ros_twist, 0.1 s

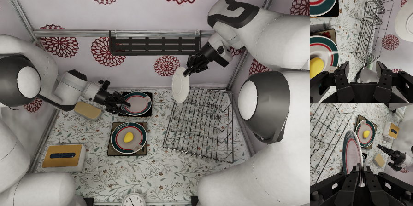R 495 -208 367, -12 62 -78, -25 74 63, 5. L 429 90 189, -25 -86 -44, 7 -47 88, 52. Camera -130 -54 903, 64 0 -77, -1 -100 0

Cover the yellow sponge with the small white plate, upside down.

right_twist: {linear: {x: -0.006, y: -0.020, z: 0.009}, angular: {x: 0.63, y: 0.09, z: -0.33}}
right_gripper: {position: 0.000}
left_twist: {linear: {x: 0.045, y: -0.001, z: 0.068}, angular: {x: -0.71, y: 0.04, z: 0.18}}
left_gripper: {position: 0.052}
